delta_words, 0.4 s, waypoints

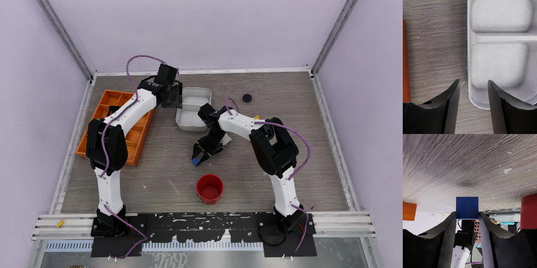R -50 906 387, -38 89 -26, 66 7 -75, 28. L -141 839 615, 14 81 57, 99 -11 -10, 36. Camera 952, -3 87 49, 100 4 0

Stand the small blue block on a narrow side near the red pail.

R right 2 down 16 near 16 tipnear 3 tipright 1 close 28 L right 0 tipaway 0 open 1
